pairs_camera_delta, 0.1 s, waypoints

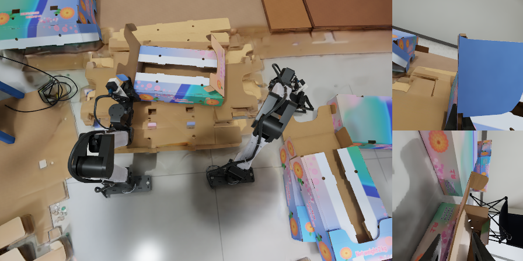R 498 -93 989, 88 43 21, 31 -17 -94, 36. L -283 -210 922, 2 -97 24, 96 -5 -27, 3. Camera 1017, 3 -36 -93

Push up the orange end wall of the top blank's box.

R: position x=-19 y=+13 z=-49 rotation rx=+3.5 ry=-12.5 rz=-1.5 grip=+5 | L: position x=-1 y=+0 z=-2 rotation rx=-0.3 ry=-0.3 rz=-0.4 grip=-3
